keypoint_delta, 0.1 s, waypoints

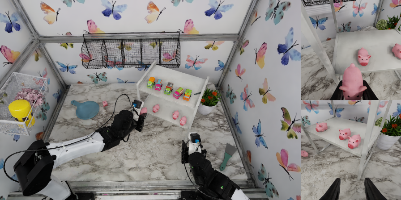R 171 707 329, -10 34 94, 99 -1 11, 38. L -42 681 471, 48 36 80, 85 1 -52, 25. Camera 893, 0 77 63, 100 0 0

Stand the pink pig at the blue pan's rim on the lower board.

R499499498503500501494501500 L515510535496500502504500498
